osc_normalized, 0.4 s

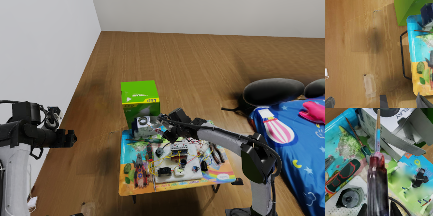R 391 -10 133, 40 49 -78, 77 -64 -1, 24. L 277 409 315, 48 -1 -88, -3 -100 0, 92. Camera -106 27 887, 67 -3 -74, -6 -100 -2

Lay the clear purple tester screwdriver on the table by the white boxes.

[-0.140, 0.630, -0.202, -0.010, 0.006, 0.382, 1.00, 0.000, 0.000, 0.000, 0.000, 0.000, 0.000, -1.00]
